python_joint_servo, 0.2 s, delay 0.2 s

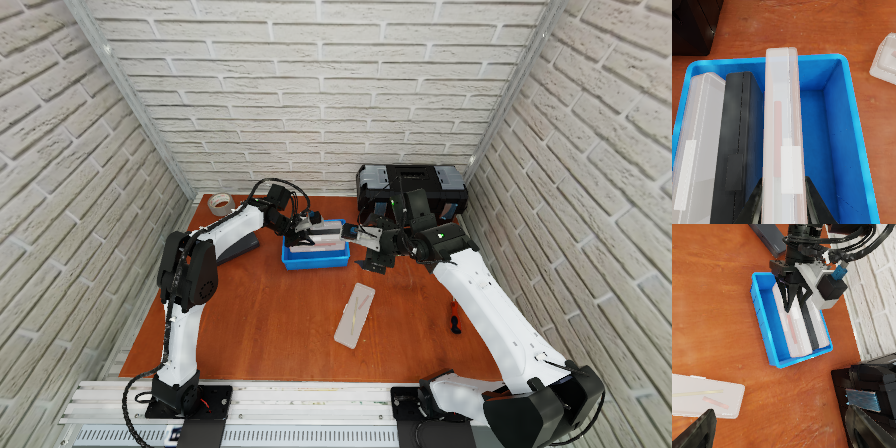R joints 20 76 79 -52 -21 -60, 311 -126 271, 43 55 -72, 90 -17 41, 86. L joints -21 129 107 -44 37 57, 449 23 97, 8 -68 -73, -100 -8 -3, 26. Camera -48 -57 800, 63 0 -78, 0 -100 1
right.servo_j([0.351, 1.330, 1.373, -0.903, -0.374, -1.043])
right.gripper.move(0.086)
left.servo_j([-0.366, 2.256, 1.862, -0.762, 0.644, 1.002])
left.gripper.move(0.026)

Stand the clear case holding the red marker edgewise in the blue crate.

right.servo_j([0.184, 1.562, 1.607, -1.306, -0.675, -1.226])
right.gripper.move(0.087)
left.servo_j([-0.348, 2.332, 1.912, -0.757, 0.660, 1.023])
left.gripper.move(0.000)
